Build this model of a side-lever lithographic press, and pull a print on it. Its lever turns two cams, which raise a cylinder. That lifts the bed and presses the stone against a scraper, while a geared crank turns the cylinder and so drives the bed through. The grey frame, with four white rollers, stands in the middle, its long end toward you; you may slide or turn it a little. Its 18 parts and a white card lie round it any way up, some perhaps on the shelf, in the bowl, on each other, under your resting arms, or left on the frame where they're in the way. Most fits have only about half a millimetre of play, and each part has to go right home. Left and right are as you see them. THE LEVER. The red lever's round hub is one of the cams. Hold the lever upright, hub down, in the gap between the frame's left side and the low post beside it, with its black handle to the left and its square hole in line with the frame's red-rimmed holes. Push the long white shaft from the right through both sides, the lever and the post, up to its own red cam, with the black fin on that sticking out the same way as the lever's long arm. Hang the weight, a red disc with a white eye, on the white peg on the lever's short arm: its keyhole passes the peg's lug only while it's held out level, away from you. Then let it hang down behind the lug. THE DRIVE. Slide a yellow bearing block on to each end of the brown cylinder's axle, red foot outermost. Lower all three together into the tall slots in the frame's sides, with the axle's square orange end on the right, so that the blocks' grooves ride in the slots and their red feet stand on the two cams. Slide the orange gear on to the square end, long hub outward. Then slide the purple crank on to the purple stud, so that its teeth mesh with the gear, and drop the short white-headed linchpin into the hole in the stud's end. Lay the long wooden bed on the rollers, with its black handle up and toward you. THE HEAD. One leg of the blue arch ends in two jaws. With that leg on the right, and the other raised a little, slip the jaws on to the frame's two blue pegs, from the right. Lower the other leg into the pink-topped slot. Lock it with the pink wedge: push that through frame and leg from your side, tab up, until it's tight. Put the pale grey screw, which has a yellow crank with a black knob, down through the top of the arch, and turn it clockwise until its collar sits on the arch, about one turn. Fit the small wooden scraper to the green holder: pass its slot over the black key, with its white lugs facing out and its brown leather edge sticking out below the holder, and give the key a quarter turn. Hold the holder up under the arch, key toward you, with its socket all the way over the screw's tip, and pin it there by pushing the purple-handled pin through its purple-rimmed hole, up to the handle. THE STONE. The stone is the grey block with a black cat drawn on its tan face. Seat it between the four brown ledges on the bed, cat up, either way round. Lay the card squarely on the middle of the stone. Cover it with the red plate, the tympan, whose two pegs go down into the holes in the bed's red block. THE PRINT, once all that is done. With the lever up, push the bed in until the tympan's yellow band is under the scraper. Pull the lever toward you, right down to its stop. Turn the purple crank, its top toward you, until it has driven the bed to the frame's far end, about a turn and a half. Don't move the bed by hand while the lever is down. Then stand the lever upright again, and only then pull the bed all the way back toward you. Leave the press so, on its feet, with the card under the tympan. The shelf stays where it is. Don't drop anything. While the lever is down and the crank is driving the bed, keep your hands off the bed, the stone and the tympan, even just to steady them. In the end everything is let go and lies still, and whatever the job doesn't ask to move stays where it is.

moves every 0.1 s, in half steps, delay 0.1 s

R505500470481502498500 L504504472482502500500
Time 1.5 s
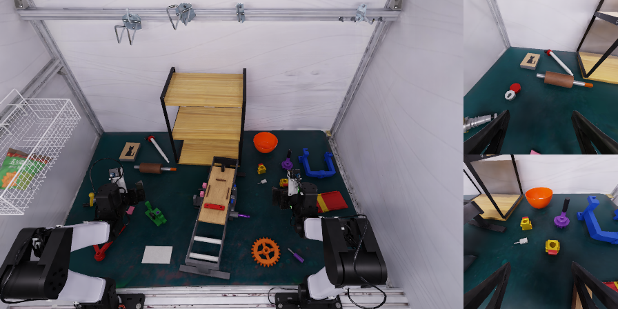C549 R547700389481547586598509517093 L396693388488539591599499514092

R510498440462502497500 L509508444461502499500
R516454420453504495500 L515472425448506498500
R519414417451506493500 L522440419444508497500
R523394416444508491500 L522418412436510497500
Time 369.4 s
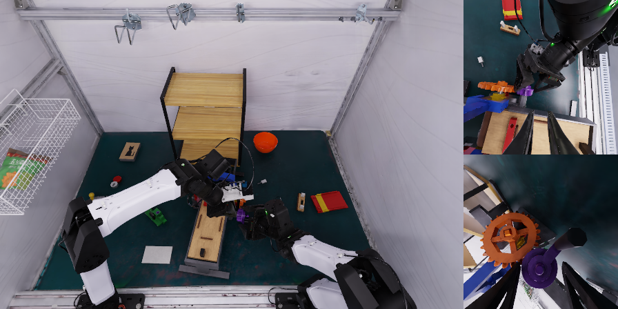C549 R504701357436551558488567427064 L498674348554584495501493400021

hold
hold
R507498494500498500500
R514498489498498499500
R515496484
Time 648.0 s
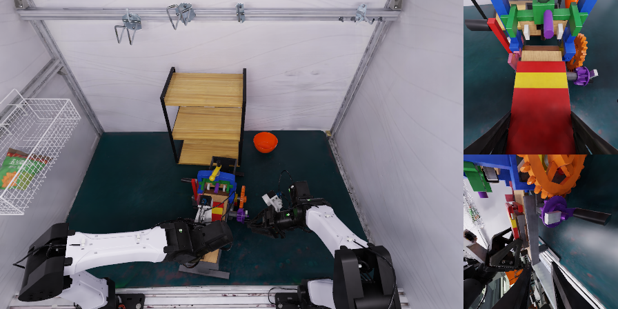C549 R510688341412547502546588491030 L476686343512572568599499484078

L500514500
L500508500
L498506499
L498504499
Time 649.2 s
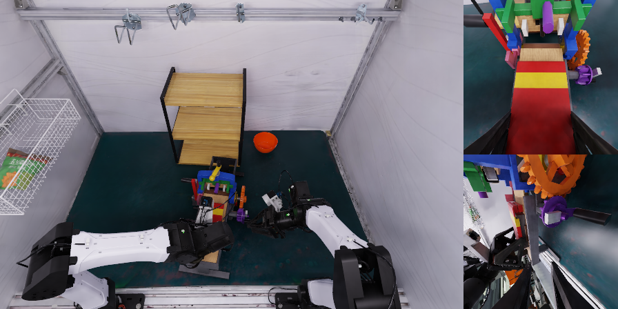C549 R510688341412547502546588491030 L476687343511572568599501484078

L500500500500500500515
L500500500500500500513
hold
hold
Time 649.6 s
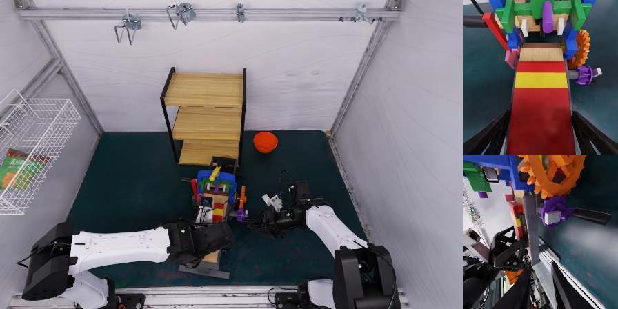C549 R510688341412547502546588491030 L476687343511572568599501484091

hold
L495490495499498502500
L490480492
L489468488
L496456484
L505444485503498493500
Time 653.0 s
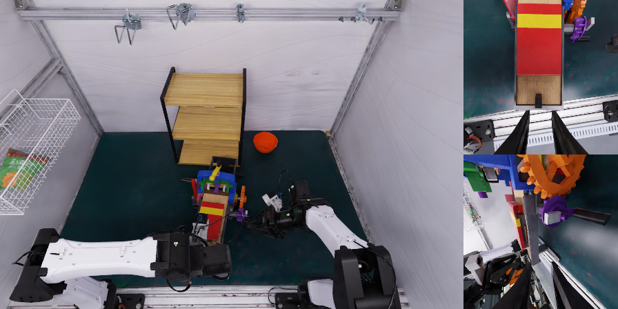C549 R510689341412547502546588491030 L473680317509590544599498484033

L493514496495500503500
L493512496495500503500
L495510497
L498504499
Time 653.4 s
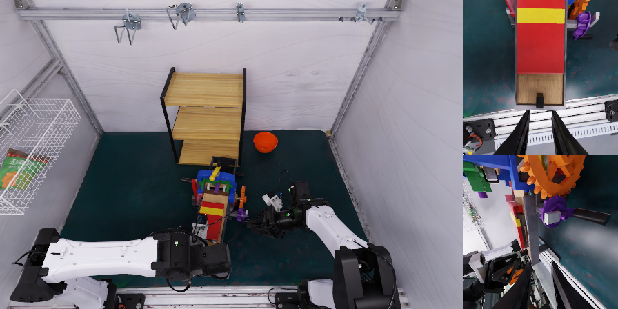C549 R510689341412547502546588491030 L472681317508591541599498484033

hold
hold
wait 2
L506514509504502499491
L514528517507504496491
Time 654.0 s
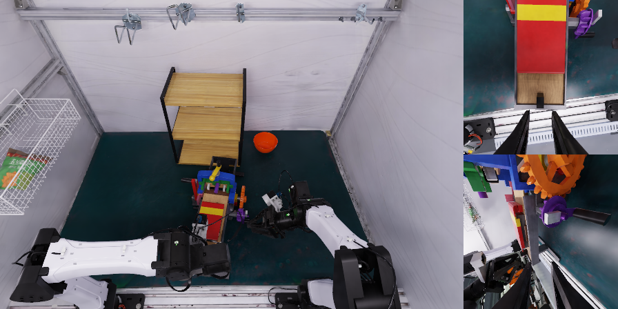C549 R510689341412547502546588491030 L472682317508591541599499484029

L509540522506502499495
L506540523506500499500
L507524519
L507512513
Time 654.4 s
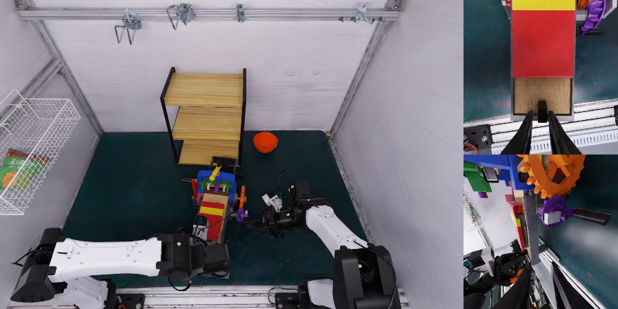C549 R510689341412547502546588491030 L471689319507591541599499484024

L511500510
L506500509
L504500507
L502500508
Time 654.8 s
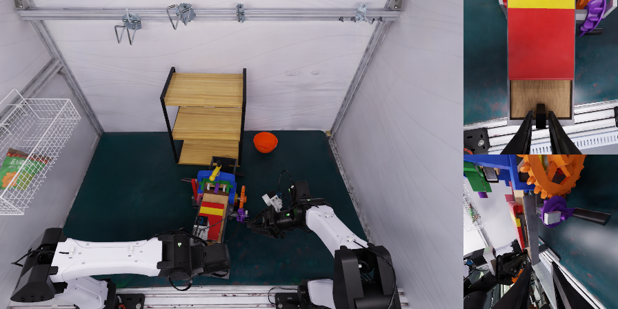C549 R510689341412547502546588491030 L473689319509591541599498483024

L502500508
L501500506
hold
hold
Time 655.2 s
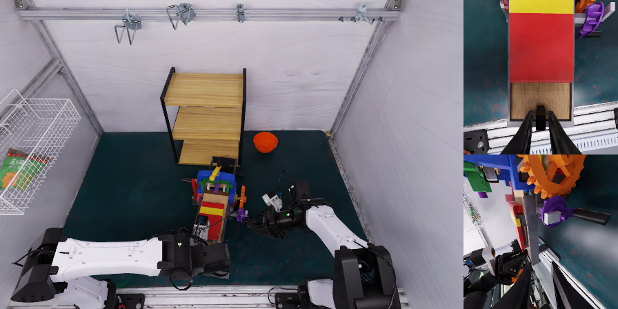C549 R510689341412547502546588491030 L473689320508590543599499484024

hold
hold
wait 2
L502498500500500500495
L502498500500500500495
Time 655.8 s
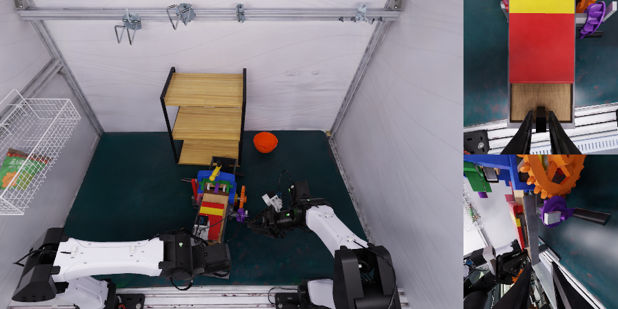C549 R510689341412547502546588491030 L472689320508590543599499484022

L502498500500500500495
L502498500500500500495
L502496500500500500495
L500498500500500500495
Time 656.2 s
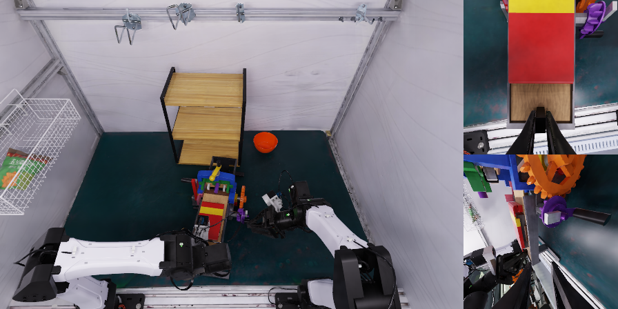C549 R510689341412547502546588491030 L473689320508590543599499484015

L498500499500500500495
L500500498500500500495
L502500500500500498495
L500500500500500498495
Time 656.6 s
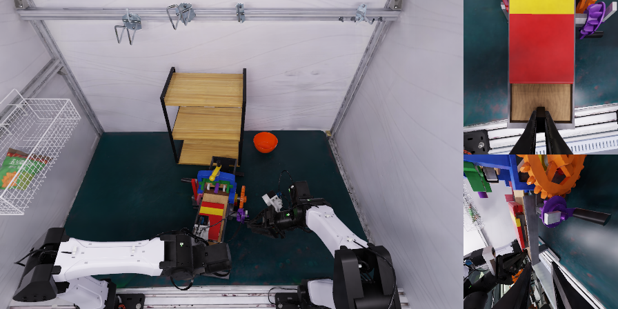C549 R510689341412547502546588491030 L473689320508590543599500484012

L500500500500500498495
L500500500500500500508
hold
hold
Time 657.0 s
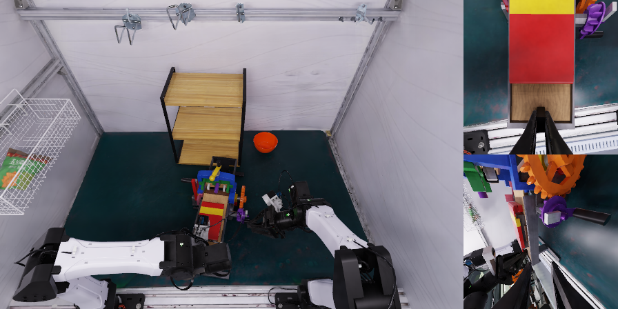C549 R510689341412547502546588491030 L473689320508590543599500484012

hold
L506500517500502498500
L513498536500506498500
L515498554
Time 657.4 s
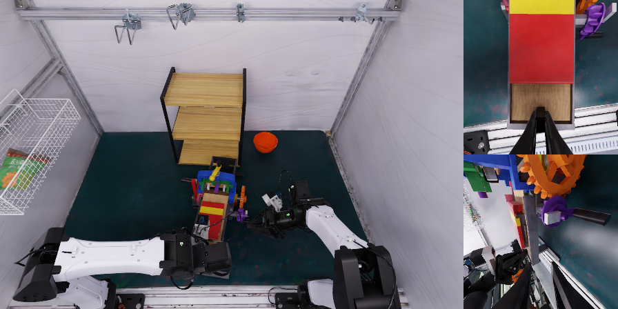C549 R510689341412547502546588491030 L473689322508590543599499484012

L516498560
L516498560
L516498560
L516498558
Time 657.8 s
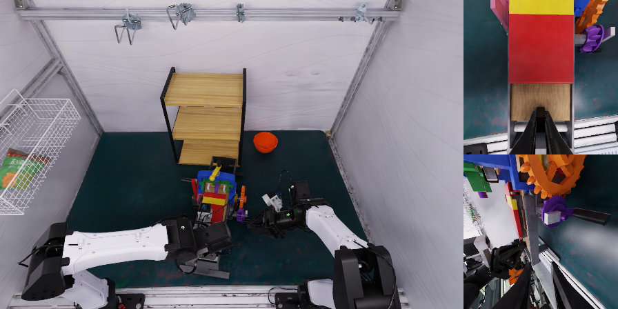C549 R510689341412547502546588491030 L474689332509590543599499483012

L516498558
L511500553499502502500
L508502550499500502500
L506502534
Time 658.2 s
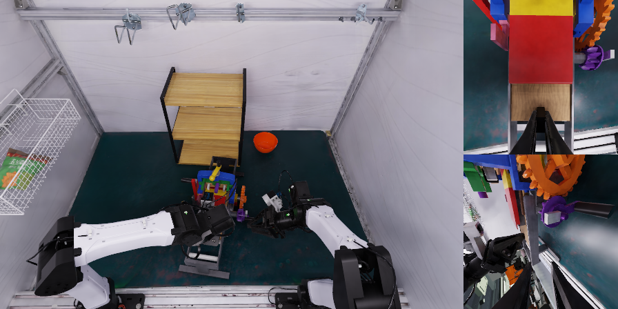C549 R510689341412547502546588491030 L476689341508590543599499483012

L502502518
L502500510
L501500506
L501500506
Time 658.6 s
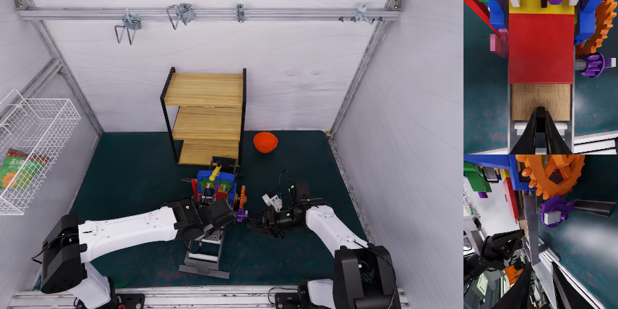C549 R510689341412547502546588491030 L476689343508590543599499484012

L501500506
L501500504
hold
hold
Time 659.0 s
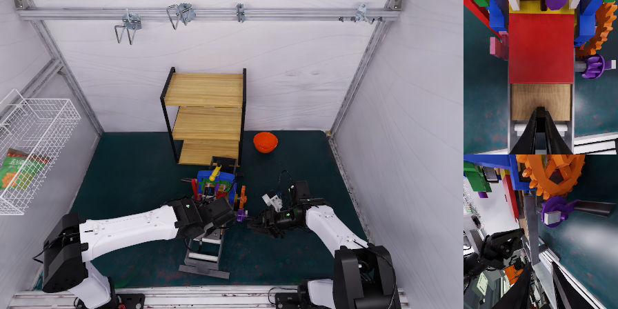C549 R510689341412547502546588491030 L476689343508590543599499484012

hold
hold
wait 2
L500500500500500500518
L500500500500500500518
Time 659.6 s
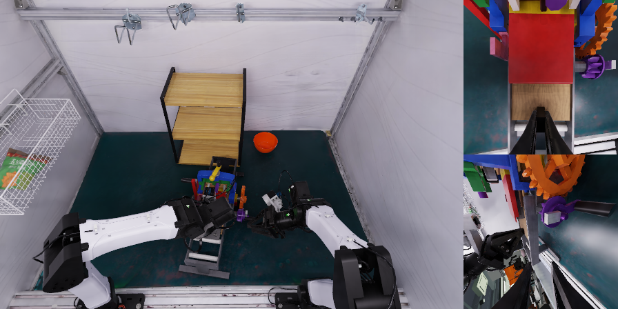C549 R510689341412547502546588491030 L476689343508590543599500483019

L500500500500500500511
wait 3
L497496495
L491492488497498503500
L490472484497502505500
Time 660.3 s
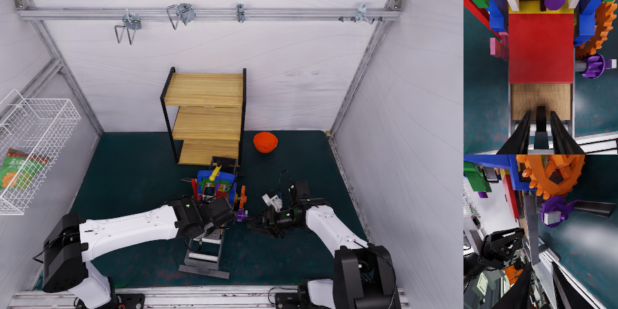C549 R510689341412547502546588491030 L475688343506591542598501483029

L490452482497506505500
L494434485498518500500
L494424485498528499500
L490404502502558491500
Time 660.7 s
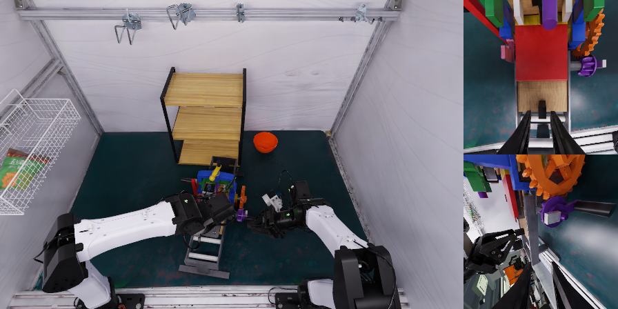C549 R510689341412547502546588491030 L476681343508591541597502478029

L489384521506584482500
L475392549513606476500
L475406561520620471500
L473438560524628472505
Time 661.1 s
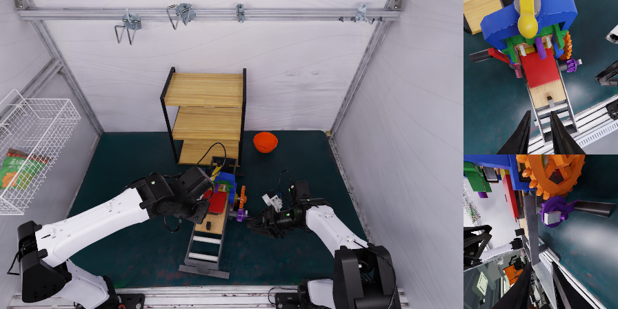C549 R510689341412547502546588491030 L467664354534587536580494440031

L473462552524632472500
L472478546522634472500
L471484542522632470500
L473490552521626468500
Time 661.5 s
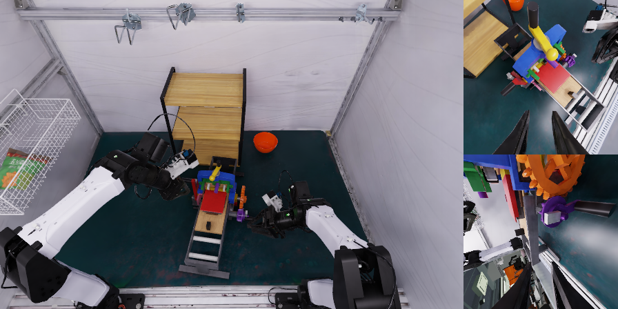C549 R510689341412547502546588491030 L455663369555582517538494408034

L471496552520620464500
L477520551519602467500
L482546543513584470500
L495550522509558475500
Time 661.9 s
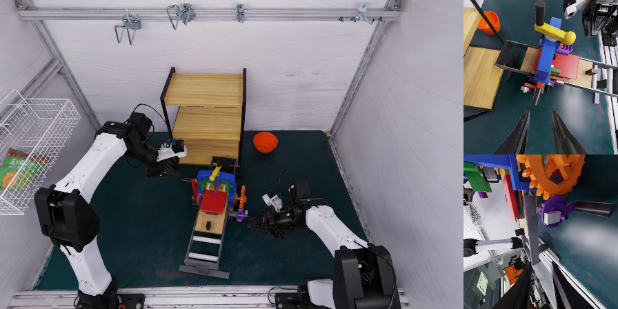C549 R510689341412547502547588491030 L448668383565576498499499400034

L502544510504536481500
L519522491500520484500
L529506485499510486500
L527500485497504486500
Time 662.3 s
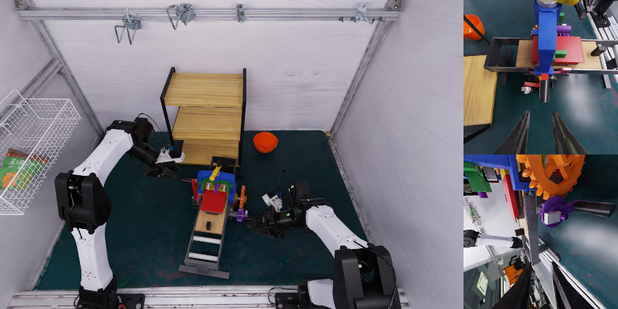C549 R510689341412547502547588491030 L447676385566575491485501401034

L523498486495502487500
L522492489497502486500
L522488487497502486500
L522490487495502487500
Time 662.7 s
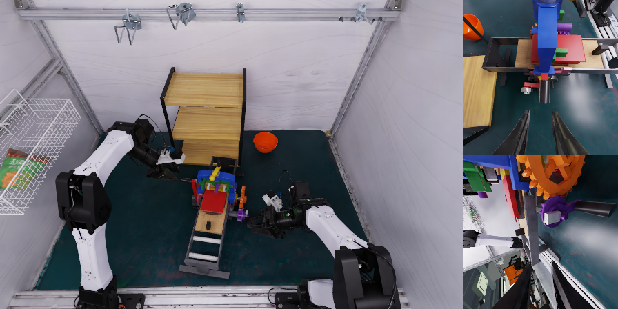C549 R510689341412547502547588491030 L447677385566575491485501401034

L521490485495502487500
L518488488495502489500
L512490491498502492500
L505490497
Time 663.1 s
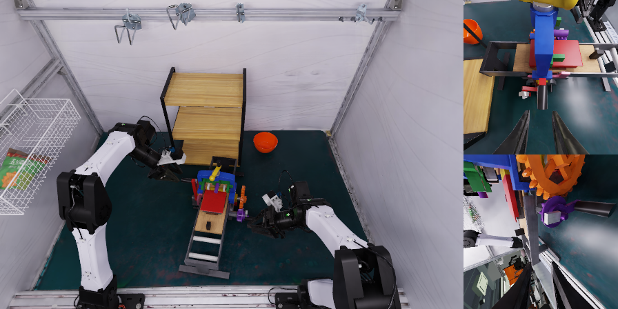C549 R510689341412547502547588491030 L450677384569571488484500401034

L501494498
L500496498
L500496498
L498496499
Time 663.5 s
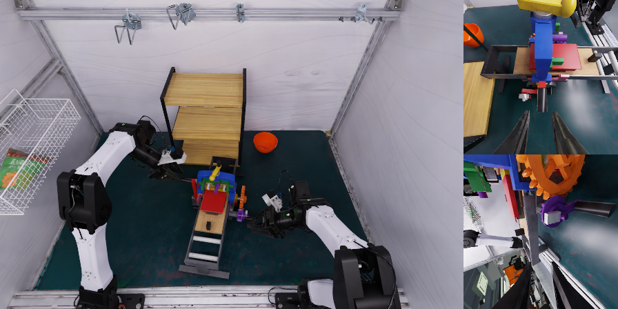C549 R510689341412547502547588491030 L450676384570570488483500401034

L498498499
L498498499
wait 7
L513512503502498500495
L529522508504496501495
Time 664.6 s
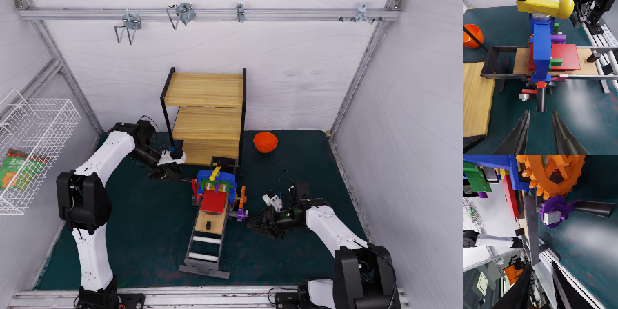C549 R510689341412547502547588491030 L450676383570570488483500401032

L537532499502498501500
L538536497500498502500
L523526503
L509516510
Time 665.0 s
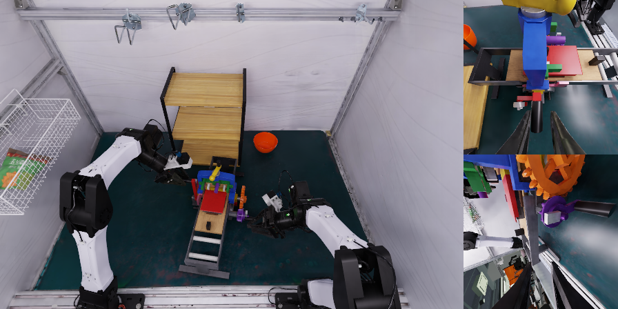C549 R510689341412547502547588491030 L456681381570570486482499402030

L501506512
L498506511
L498506509
L499506506
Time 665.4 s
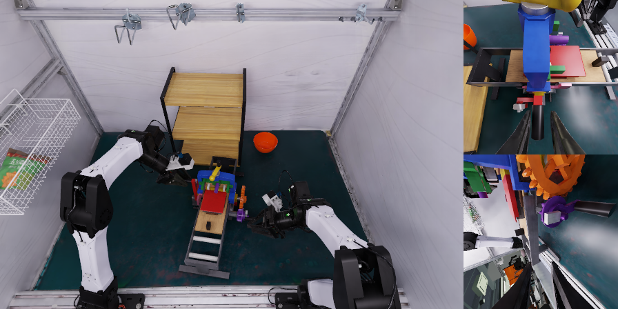C549 R510689341412547502547588491030 L456681382570570488483500401030

L499506504
L499504504
hold
hold
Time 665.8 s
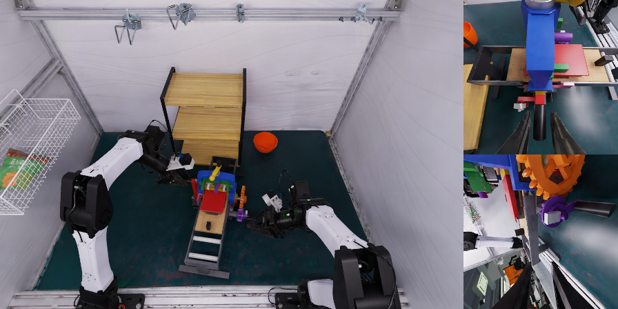C549 R510689341412547502547588491030 L456681382570571489484500401030

hold
hold
L500498500500502498495
L500498500500502498495
L500498500500502498495
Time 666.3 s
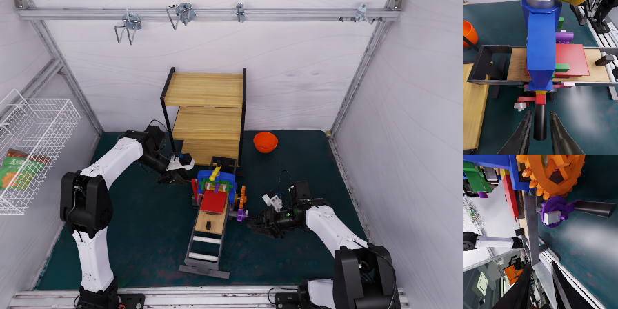C549 R510689341412547502547588491030 L456682382569571489484500401025

L502498500500502498495
L502498500500502498495
L502500500500500498495
L500502500500500498495
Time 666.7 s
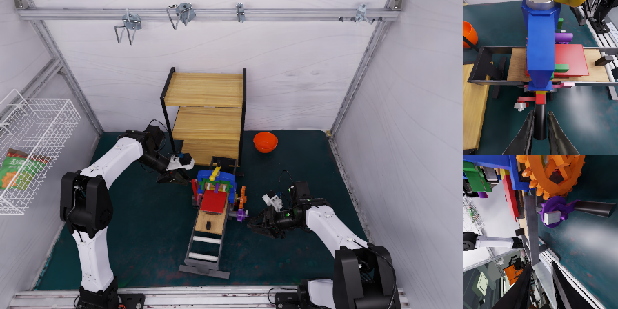C549 R510689341412547502547588491030 L456681382569571489484500401019

L502502500498500499495
L502502500498500500495
L501502498498500500495
L502502500498500500495
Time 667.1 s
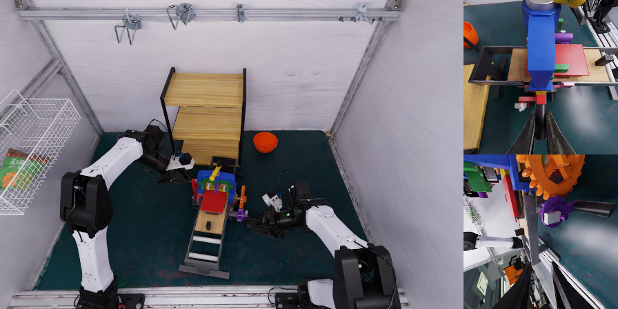C549 R510689341412547502547588491030 L456681382569571489484500401016

L500502500498500499495
L500502500498500500508
hold
hold
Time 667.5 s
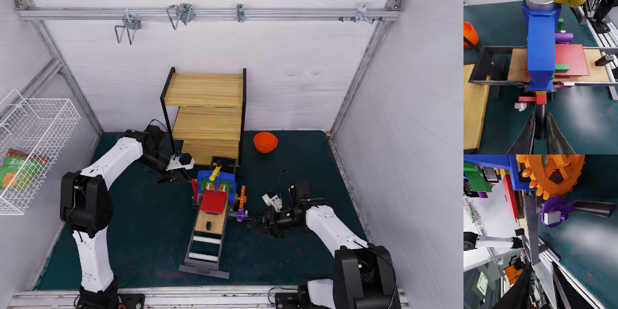C549 R510689341412547502547588491030 L456681382569571489484500401016

hold
hold
hold
L498504484501500498500
L495508468505500497500
